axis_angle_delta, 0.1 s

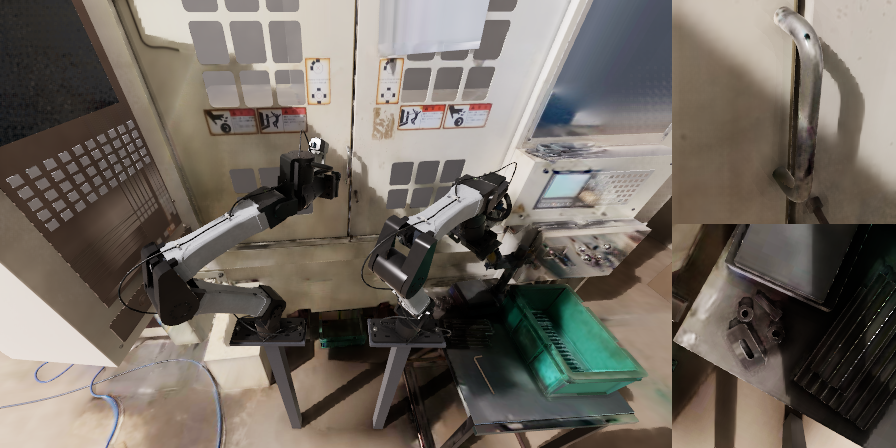R 141 -376 346, 22 -35 -91, -85 -52 0, 80. L 265 28 510, 92 -36 -16, -36 -93 3, 62. Camera -408 -1 869, 78 1 -62, 1 -100 0

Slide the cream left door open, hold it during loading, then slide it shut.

right position: -2.4 -1.7 -1.3; rotation: -0.15 -0.07 -0.99 11.1; gripper: 7.3
left position: -0.2 -0.6 0.2; rotation: 0.19 -0.98 0.01 3.0; gripper: 6.2
